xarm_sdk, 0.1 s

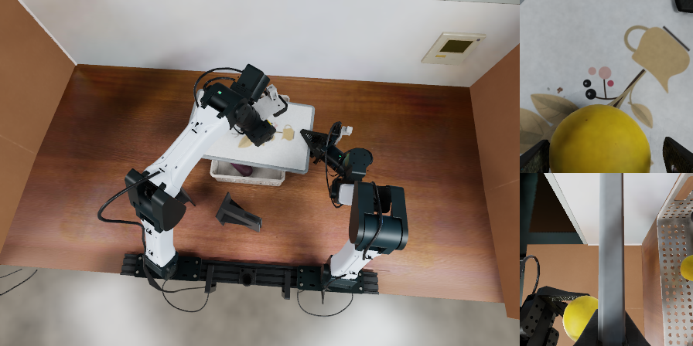R 407 -137 192, 62 79 3, 0 4 -100, 10. L 393 -12 233, 25 -33 -91, -78 -63 1, 68. Camera 6 -33 945, 33 2 -94, 7 -100 0
right.set_servo_cartesian([406.6, -137.2, 192.0, -88.3, 1.4, -38.1])
right.set_gripper_position(92)
left.set_servo_cartesian([392.5, -12.4, 232.9, 179.2, -24.4, -50.7])
left.set_gripper_position(629)

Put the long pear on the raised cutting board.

right.set_gripper_position(0)
left.set_servo_cartesian([390.4, -8.2, 243.9, 179.1, -24.1, -50.6])
left.set_gripper_position(634)
